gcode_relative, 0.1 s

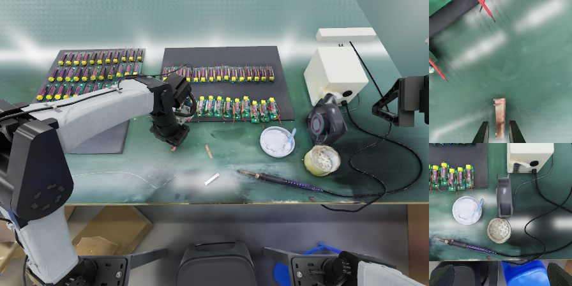R 279 -352 304, 46 0 -89, -1 -100 0, 92. L 364 113 21, 0 0 -100, -48 -88 0, 21. Camera 85 -27 573, 44 2 -90, 0 -100 -2

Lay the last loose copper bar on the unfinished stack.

T2 G91 G1 X-3.7 Y-6.6 Z7.4 A0.2 B0.8 C3.1 S22.3
